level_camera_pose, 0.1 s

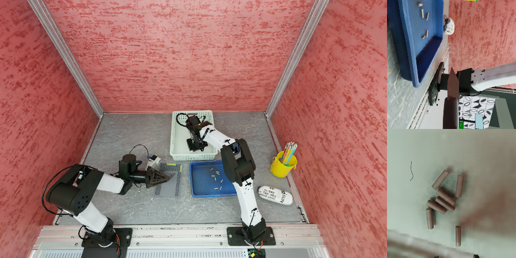R 9 847 562, -13 97 22, 94 5 33, 24. L -126 786 350, 99 14 -4, 14 -99 2, 10. Camera 888, 0 77 64, 100 0 0
R502712390487597522594505533024 L468696338599514496514401502010

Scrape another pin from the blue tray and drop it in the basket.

R503704392485595527594506532024 L469696338599514495514401502000
